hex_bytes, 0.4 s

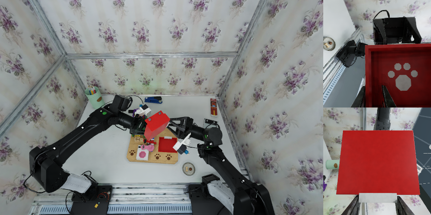R 37 526 346, -95 -23 22, 21 -97 -13, 49. L -51 558 323, 91 25 -32, 21 -97 -15, 22. Camera 887, 0 77 64, 100 0 0

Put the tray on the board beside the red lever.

8007FC800800800800EDE8177C78047D57D27D4C16
